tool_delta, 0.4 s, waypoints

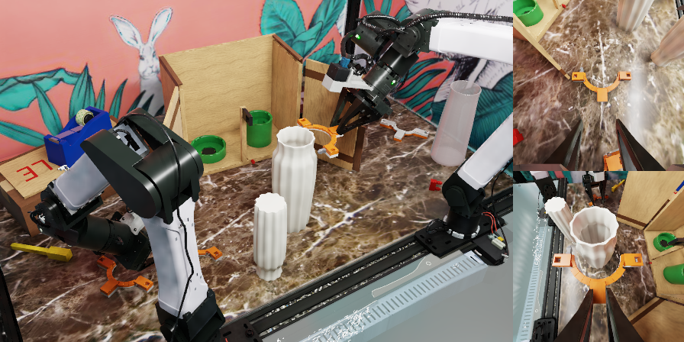R 167 584 883, -63 71 -31, -42 1 91, 19. L -192 745 709, 52 71 47, 68 0 -74, 47. Camera 797, 0 62 78, 100 0 0

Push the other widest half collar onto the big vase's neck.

R500500500500500500488 L513498524505504498501
